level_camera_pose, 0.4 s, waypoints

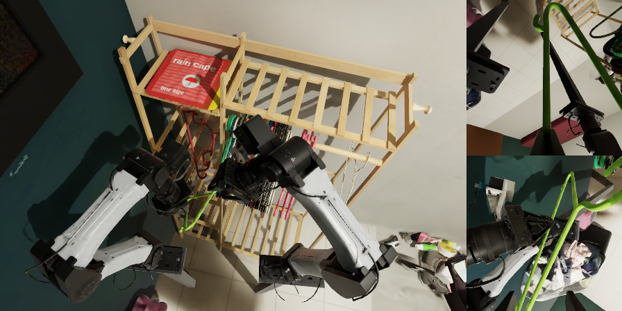R -27 578 245, -65 76 -3, 75 63 -20, 44. L -130 719 247, 28 95 -11, 81 -17 55, 6. Camera 921, 1 86 51, 100 -1 0
R493645311435576497575563480044 L467680312528595489581483555006

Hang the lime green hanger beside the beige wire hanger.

R493645309435576493575563480044 L468680310528594483581486556000
